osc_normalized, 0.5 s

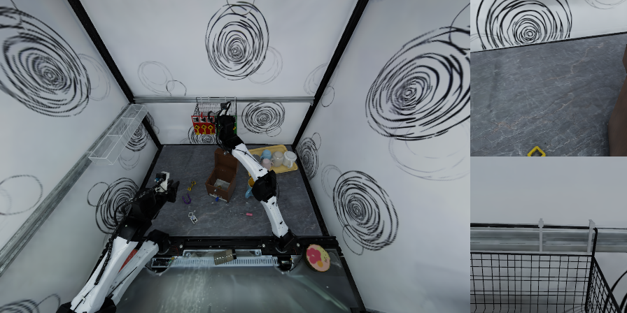R 592 -13 425, 100 0 7, 0 -100 1, 9. L 238 236 261, 92 -24 -31, -25 -97 0, 30. Camera -121 -57 892, 64 -1 -77, -1 -100 1

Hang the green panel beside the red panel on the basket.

[-0.015, 0.004, -0.075, 0.008, -0.005, 0.002, 0.90, 0.000, 0.000, 0.000, 0.000, 0.000, 0.000, 0.36]
